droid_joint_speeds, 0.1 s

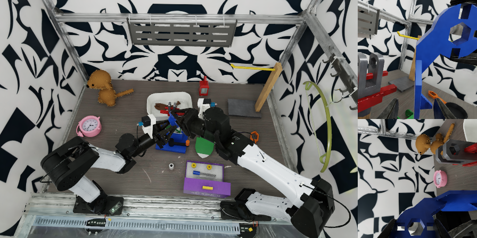R joints 45 64 53 -3 -9 81, 258 -10 320, 57 78 -25, -5 -27 -96, 39. L joints -41 91 22 81 14 -14, 272 10 239, 55 -81 21, -83 -52 18, 41. Camera -169 -36 925, 56 2 -82, 4 -100 0

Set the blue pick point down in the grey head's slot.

[0.00, 0.00, 0.00, 0.00, 0.00, 0.00, 1.00, 0.00, 0.01, -0.01, 0.03, 0.00, 0.00, 0.60]
